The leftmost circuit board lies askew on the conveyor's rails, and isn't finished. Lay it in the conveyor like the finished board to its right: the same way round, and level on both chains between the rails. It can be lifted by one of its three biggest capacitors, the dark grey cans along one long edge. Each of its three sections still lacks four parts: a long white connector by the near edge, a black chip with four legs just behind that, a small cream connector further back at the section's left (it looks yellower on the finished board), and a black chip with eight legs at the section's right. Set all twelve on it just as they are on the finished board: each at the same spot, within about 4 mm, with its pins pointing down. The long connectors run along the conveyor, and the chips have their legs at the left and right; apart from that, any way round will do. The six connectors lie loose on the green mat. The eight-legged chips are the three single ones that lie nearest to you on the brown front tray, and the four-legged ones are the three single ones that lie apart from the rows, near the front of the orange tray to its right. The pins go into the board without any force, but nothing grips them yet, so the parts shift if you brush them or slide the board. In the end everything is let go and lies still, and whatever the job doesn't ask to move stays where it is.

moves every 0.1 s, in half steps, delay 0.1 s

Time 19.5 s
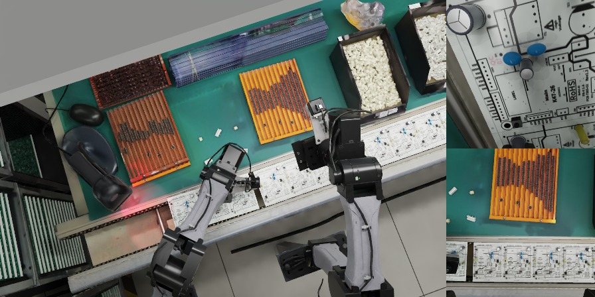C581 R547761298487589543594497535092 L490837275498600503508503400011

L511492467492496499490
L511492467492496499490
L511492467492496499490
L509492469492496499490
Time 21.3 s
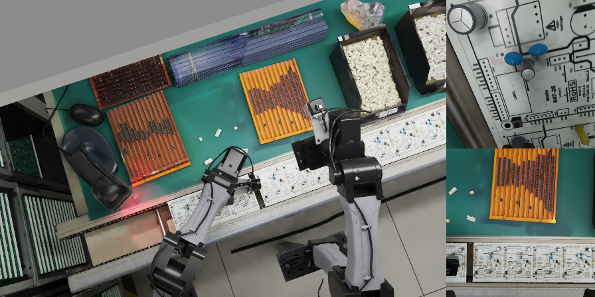C581 R547761298487589543594497535092 L491836274496600504512504401011

L507498481491504495490
L507498481491502495490
L509498477491500495490
L510498471489498494490
L510498471489498494490
L510498471489498494490
L510498471489498494491
L510498471489498494491
L510498471489500494490
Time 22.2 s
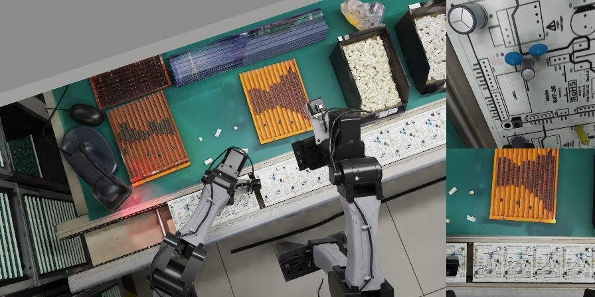C581 R547761298487589543594497535092 L491836274496600504512505401011

L510498471489500494490
L510498471487500494491
L510500471487500494491
L510500473487500494491
L510500471487500494491
L510500471487500494491
L510500471487500494490
L510500471487500494491
L511500467487500494491
L513500466487498492491
L513500466487498492491
L513500466487500492491
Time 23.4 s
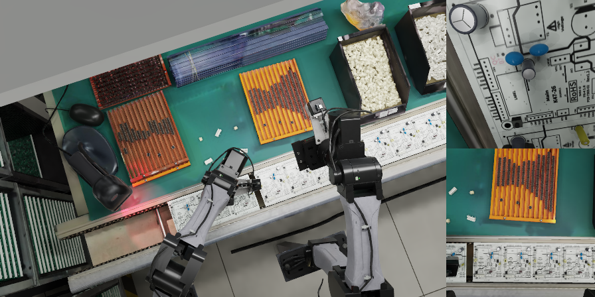C581 R547761298487589543594497535092 L491835273496600506512506401010

L513502466485500494491
L513502466485500494491
L513502466485500494491
L511502465485500494491
L511502465485500494491
L513502466485500494491
L511502465485500494491
L511502465485500494491
L511502465485500494491
L513502466485500494491
L511502465485500494491
L510508473483500491491
L509512479481500491491
L507516483479500491491
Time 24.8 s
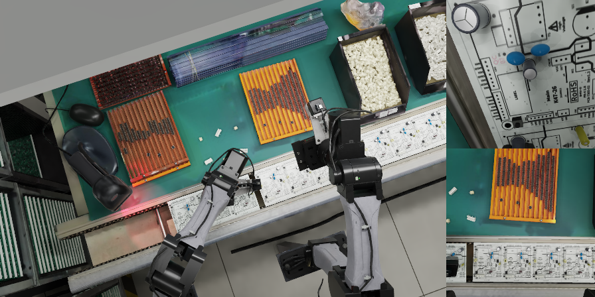C581 R547761298487589543594497535092 L491835273496600506513507401010

L506518487479500491491
L505522491479500489491
L503524496479498489491
L502526500481500489491
L502526500483500491491
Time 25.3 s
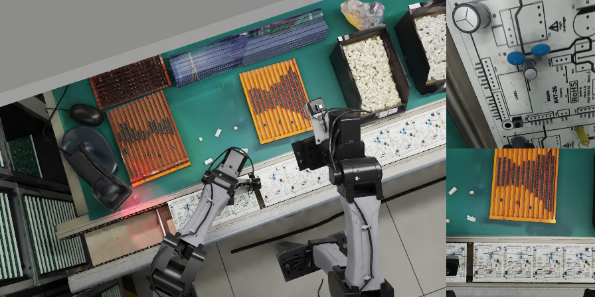C581 R547761298487589543594497535092 L491836274496600504513505401010

L502524500485500492491
L502522500485500492491
L502522500487500492491
L502522500487500492491
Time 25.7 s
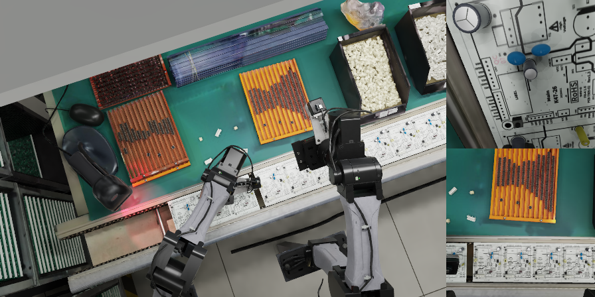C581 R547761298487589543594497535092 L491836274497600502514503401010

L502520500487500492491
L502518500489500494491
L502514500494500497491
L500512500
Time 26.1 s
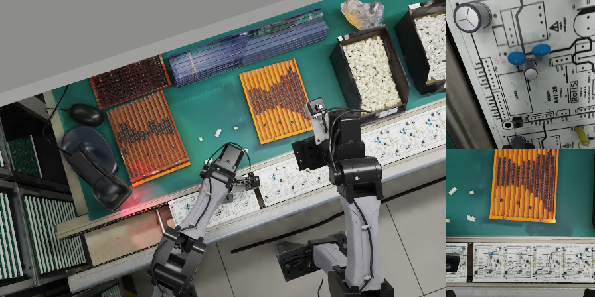C581 R547761298487589543594497535092 L491837274500600498514498401010

L500510500
L500510500
L500510498
L500510498
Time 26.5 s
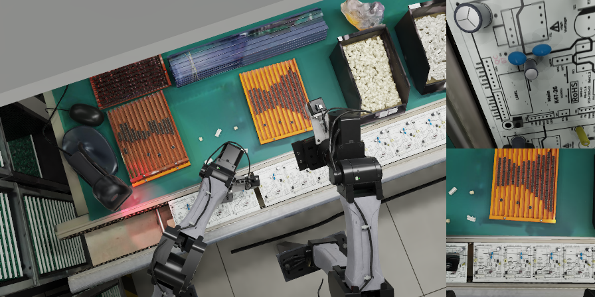C581 R547761298487589543594497535092 L491837274500600498514497401010

L500510498
L500510500
L500510498
L500508498
L500508500
L500510500500500500517
L500510498500500500517
L500508500500500500514
L488500512507500507500
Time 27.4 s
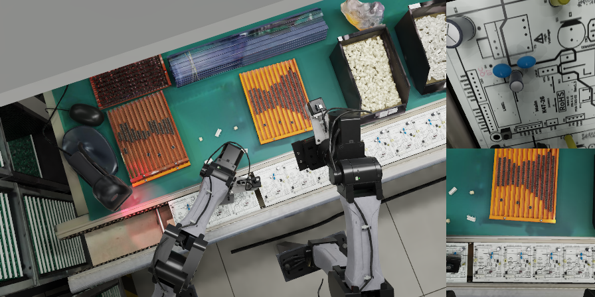C581 R547761298487589543594497535092 L492839272504600494514493401026

L488500512507500507500
L488500510507500507500
L490450513507500507500
L490400515507500507500
L470376524507486507500
L451366531509474507500
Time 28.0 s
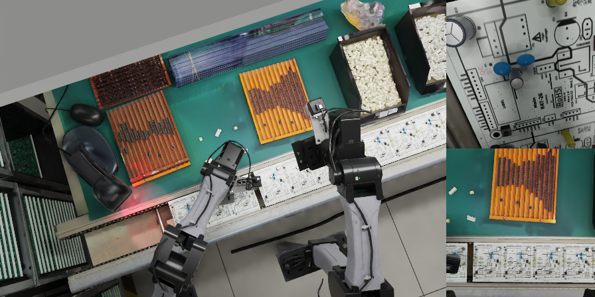C581 R547761298487589543594497535092 L493835272503600492514491401026

L433388541511458506500
L422410549515446506500
L417434556517438507500
L419448559519436507500
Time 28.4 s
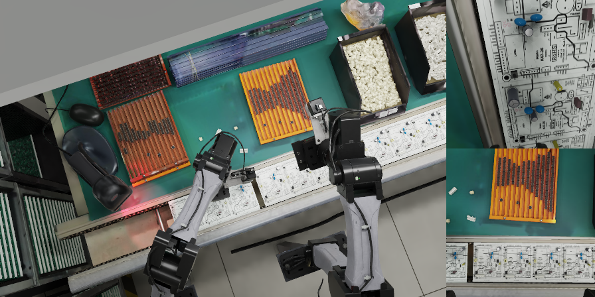C581 R547761298487589543594497535092 L487826273502599487528487405026

L424460566523436507500
L423470569523436507500
L422470573523434507500
L420470575525434510500
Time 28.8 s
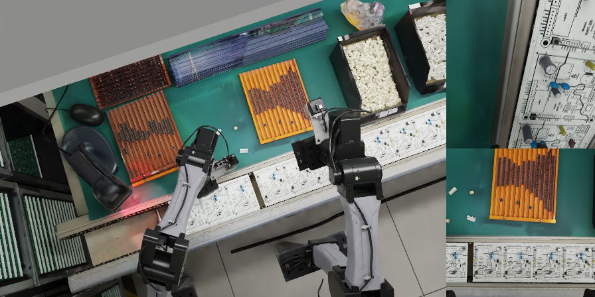C581 R547761298487589543594497535092 L477825276503599486553487416026

L420466579525434510500
L418468577521436511500
L416470575521434511500
L413470568516434513500
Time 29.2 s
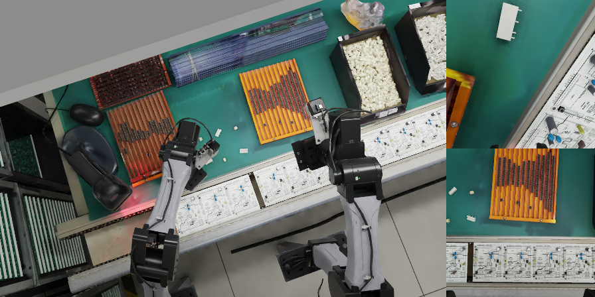C581 R547761298487589543594497535092 L469824282505599490574490433026

L410470562514434514500
L410470563514434514500
L408472561514434514500
L407472557514434514500
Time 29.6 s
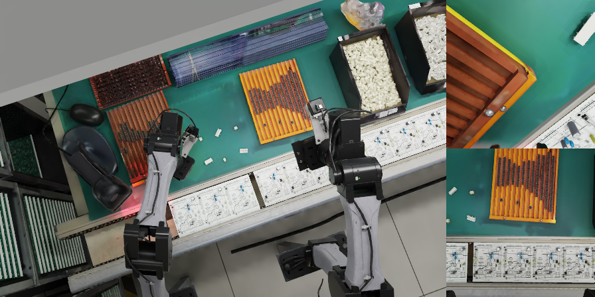C581 R547761298487589543594497535092 L460823288506599492589491456026

L405474557514434514500
L403474556514434516500
L420476547514450516500
L425480543512452516500
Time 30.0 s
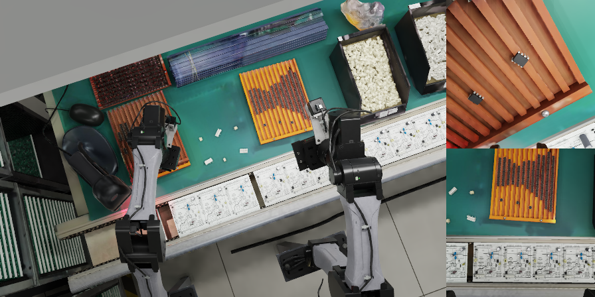C581 R547761298487589543594497535092 L451822293507600493598492482026

L427484540512456516500
L425486543514456516500
L429484540514464516500
L434486537514472516500
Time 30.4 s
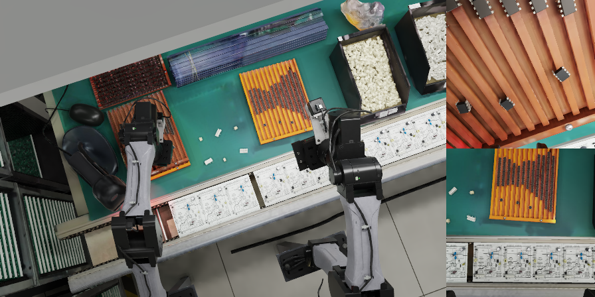C581 R547761298487589543594497535092 L447824295507599493600493498026

L440486538514478516500
L442490536514482516500
L440490538516482516500
L438490537516484516500
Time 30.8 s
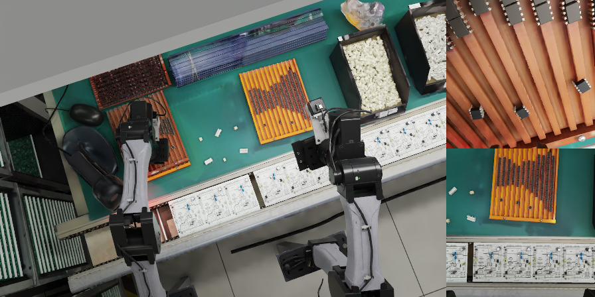C581 R547761298487589543594497535092 L445825296507599492600493504026

L437490541518484517500
L441490542518484517500
L445486542518486517500
L449482543520488517500
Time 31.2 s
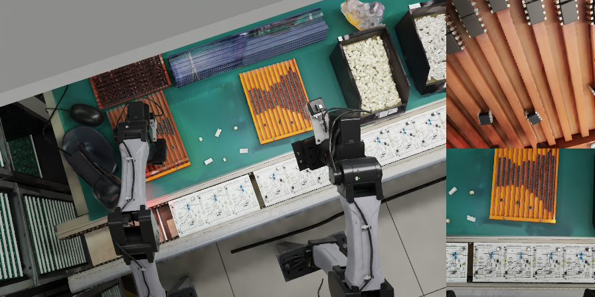C581 R547761298487589543594497535092 L443827296507599491600493506026

L449478545520488517500
L449478543520488517500
L449478543520488517500
L454482536518490515500
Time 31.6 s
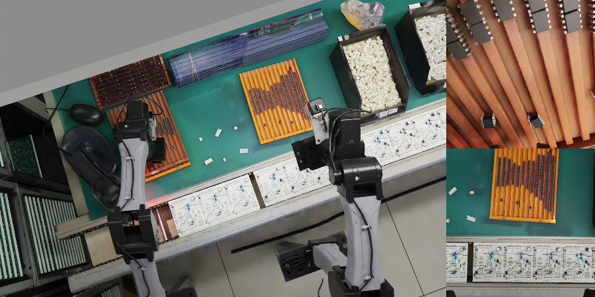C581 R547761298487589543594497535092 L442826297507599492600494507026

L466486525512494514500
L479490517509496509500
L492490511505500507500
L499494504
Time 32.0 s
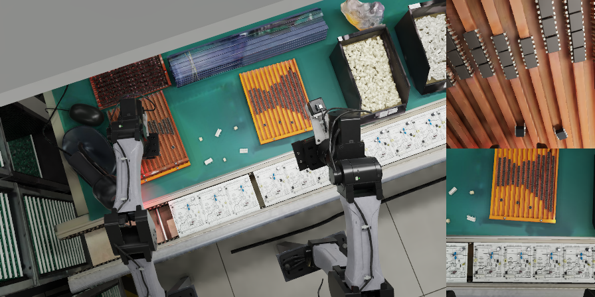C581 R547761298487589543594497535092 L437825301502600498599498511026

L502494500
L504496501
L506496499
L504496501
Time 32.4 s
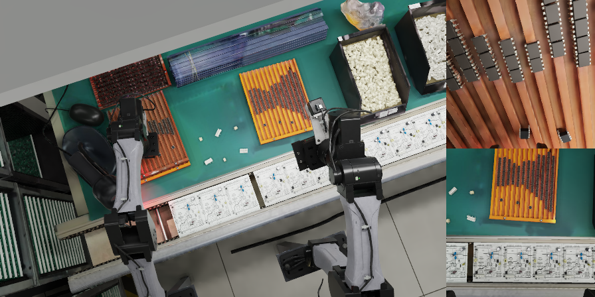C581 R547761298487589543594497535092 L436825301500600499599500511026

L504496499
L502496498
L502496498
hold
L502496498
L502496498
L506504501500502498500
L508510501502504498500
L510512501
L510518501
L510522498
L511526496
L511530494496506499500
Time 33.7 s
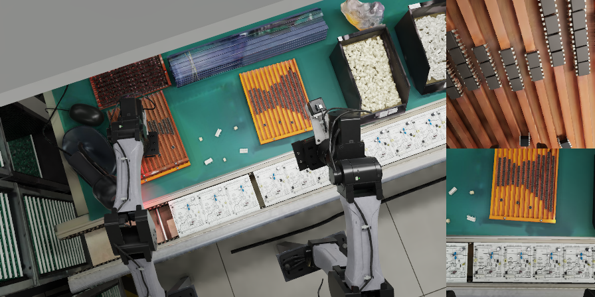C581 R547761298487589543594497535092 L436826302500600501599500511026

L511526492496506499500
L511522494496504497500
L511522492496504497500
L509522491496504499500
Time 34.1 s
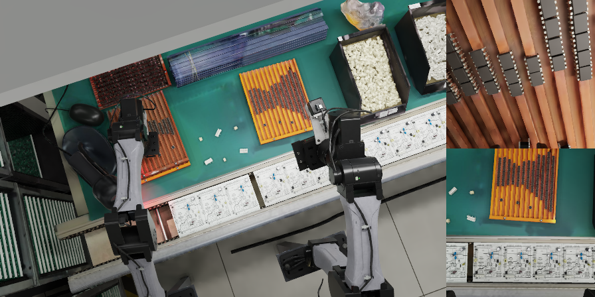C581 R547761298487589543594497535092 L436827303500600501599500511026

L510522489496504499500
L510520489496504497500
L509514491496504499500
L506506499
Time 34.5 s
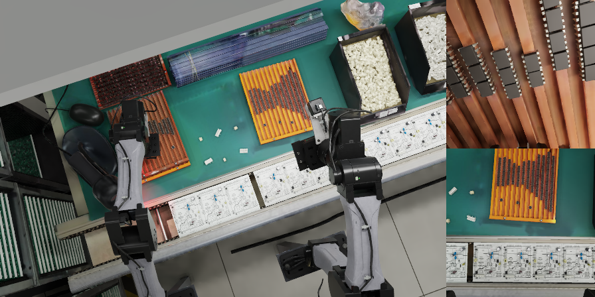C581 R547761298487589543594497535092 L437829301500600500599500511026

L504502501
hold
hold
hold
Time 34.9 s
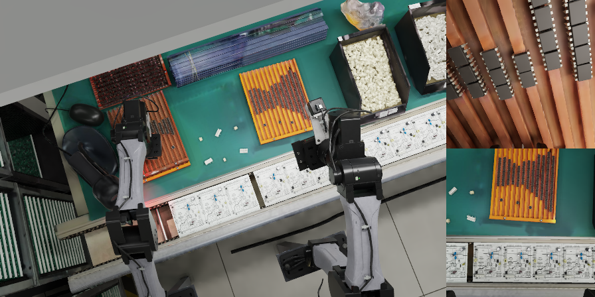C581 R547761298487589543594497535092 L438829301500600500600500510026

hold
L500502498498500500495
L500502498498500500495
L500502500498500500492
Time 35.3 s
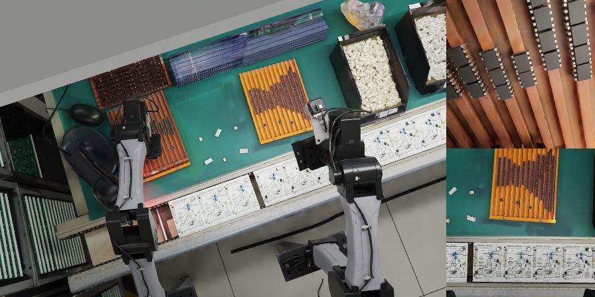C581 R547761298487589543594497535092 L438829301500600500600500509023

L500502498498500500492
L500502498498500500492
L498502500500500500493
L500502500500500500494
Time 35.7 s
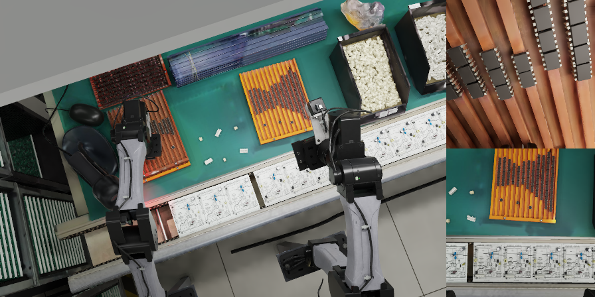C581 R547761298487589543594497535092 L438829301500600500600500509012

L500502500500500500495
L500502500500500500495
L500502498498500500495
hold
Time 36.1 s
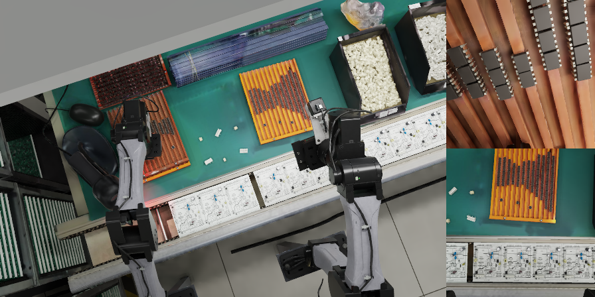C581 R547761298487589543594497535092 L438829301500600500600500509005

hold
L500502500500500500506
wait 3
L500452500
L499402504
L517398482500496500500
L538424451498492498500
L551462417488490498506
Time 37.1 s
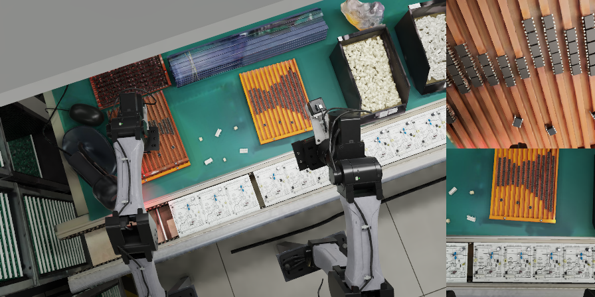C581 R547761298487589543594497535092 L438819304500600503600500509001

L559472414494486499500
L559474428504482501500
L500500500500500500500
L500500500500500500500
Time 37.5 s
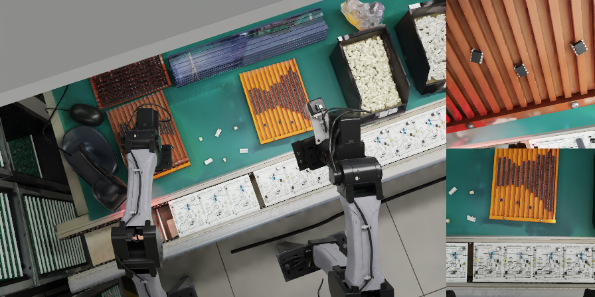C581 R547761298487589543594497535092 L447819290500600493600500510000

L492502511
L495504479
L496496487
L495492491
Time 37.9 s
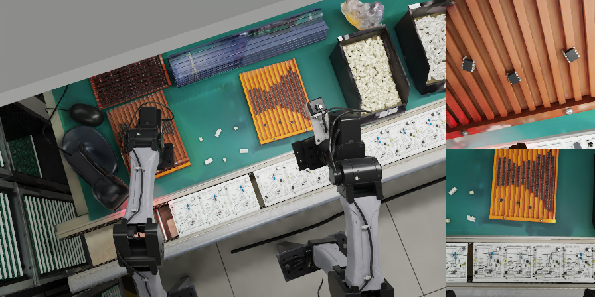C581 R547761298487589543594497535092 L448820291500600493600500509000

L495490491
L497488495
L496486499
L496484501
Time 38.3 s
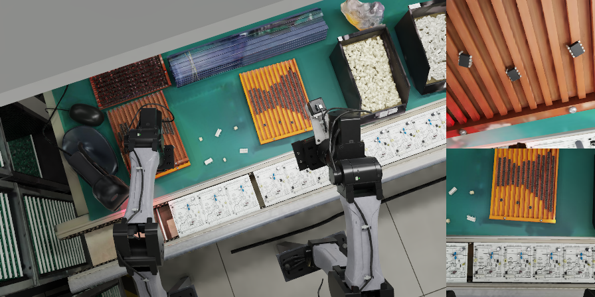C581 R547761298487589543594497535092 L448821290500600492600500509000

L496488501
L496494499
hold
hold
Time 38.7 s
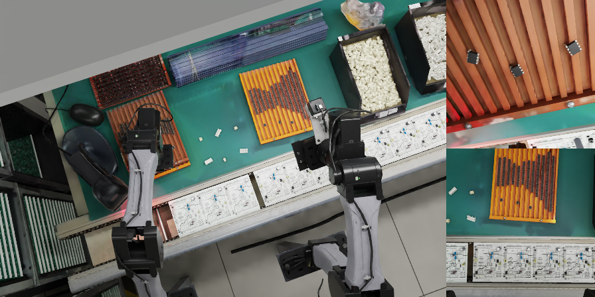C581 R547761298487589543594497535092 L447819291500600494600500509000

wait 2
L485496520502516500527
L472490538504532499527
L472488538506530499516
L471508544504534499500
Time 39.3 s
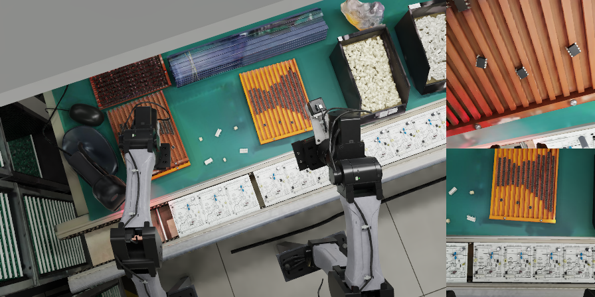C581 R547761298487589543594497535092 L445816293500600497600500504026

L477534533496536499500
L479542535496538499500
L481540530496532499500
L486536524498524502500
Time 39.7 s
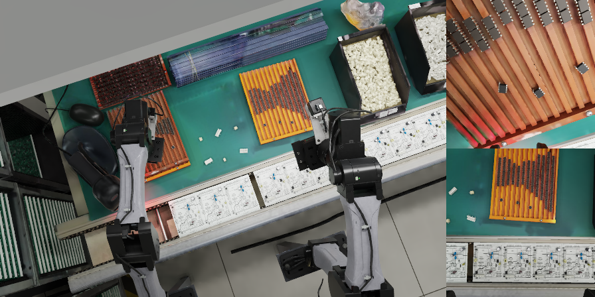C581 R547761298487589543594497535092 L441817298500600500599500489027

L490534525498518500500
L492536525498514500500
L490540527500510500500
L490540525500508500500
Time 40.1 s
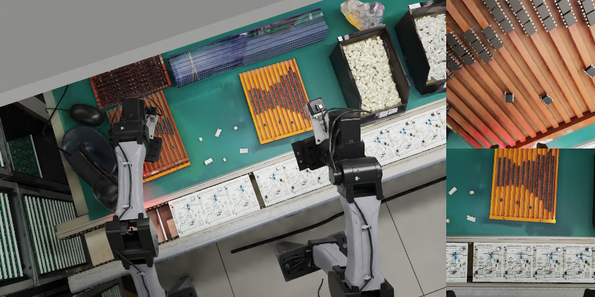C581 R547761298487589543594497535092 L439818299500600499598500482027

L490540527500508500500
L492540529500508500500
L494536529502506500500
L496530528
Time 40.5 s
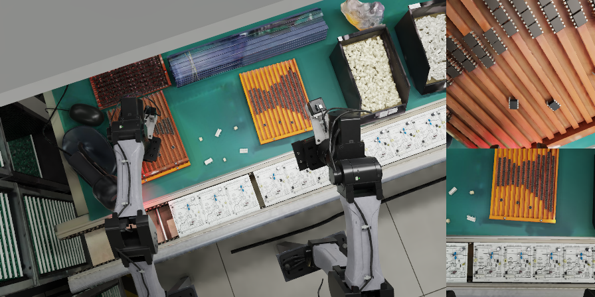C581 R547761298487589543594497535092 L438821300500600498598499480027

L498524526
L498524524
L498524524
L497522520
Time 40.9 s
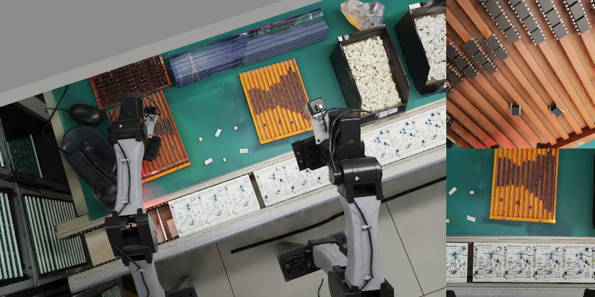C581 R547761298487589543594497535092 L438822301500600499598500480027

L498516514
L499506506
L499498504
L500496502
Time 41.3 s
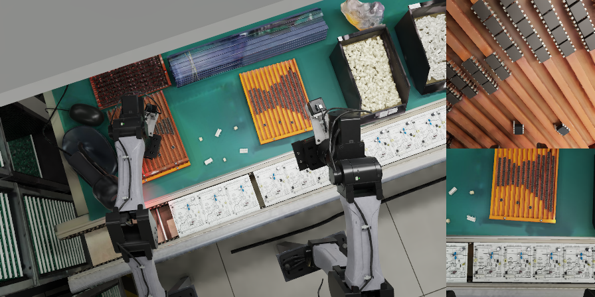C581 R547761298487589543594497535092 L438825303500600499598500478027

hold
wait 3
L500508498
L502516500498502500500
L502522500
